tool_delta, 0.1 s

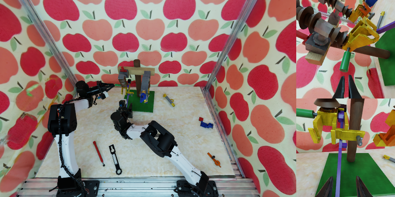R -141 678 518, 17 6 98, 99 -4 -17, 39. L -251 592 619, 93 -6 37, 13 97 -19, 8. Camera 798, 0 76 65, 100 0 0

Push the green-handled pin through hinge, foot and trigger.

R500500500500500500501 L505496507501500503499
